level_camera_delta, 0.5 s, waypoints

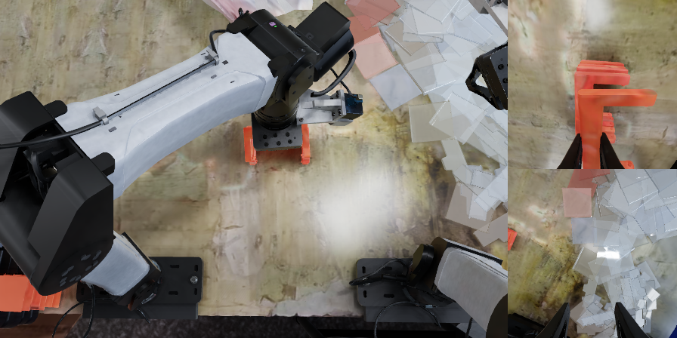R 267 505 251, -13 94 31, 89 -2 45, 45. L -4 617 226, -1 100 6, 6 6 -100, 18. Camera 708, -6 97 26, 100 6 0

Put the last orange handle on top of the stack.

R501503501498503502501 L501499509503507499483
